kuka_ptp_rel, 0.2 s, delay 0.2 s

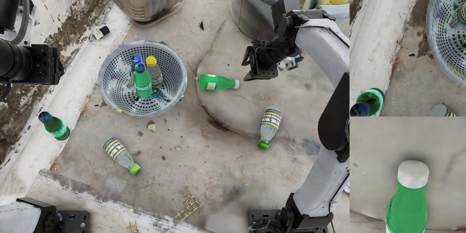R joints 3 115 94 -58 -19 90, 420 -230 106, 16 33 -93, -98 -5 -19, 47. L joints -16 78 99 -84 -8 -14, 280 249 312, 46 0 -89, -2 -100 -1, 59. Camera -19 -6 742, 41 -1 -91, -1 -100 1

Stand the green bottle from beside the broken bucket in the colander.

R: PTP_REL {A1 -0.34, A2 0.37, A3 0.39, A4 -0.39, A5 -0.34, A6 0.26}
R: GRIP(48.0)
L: GRIP(60.2)
